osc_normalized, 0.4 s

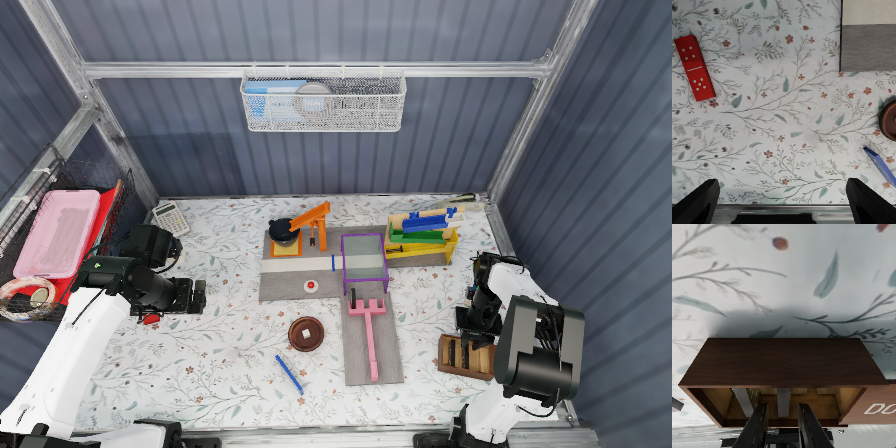R 213 -362 58, -25 5 -97, -22 -98 1, 20. L 254 284 218, 29 1 -96, 0 -100 -1, 88. Camera -113 -45 925, 63 0 -78, -2 -100 -1

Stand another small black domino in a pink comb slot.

[-0.005, 0.001, -0.003, 0.000, 0.000, 0.000, 0.55, 0.000, 0.000, 0.000, 0.000, 0.000, 0.000, -1.00]
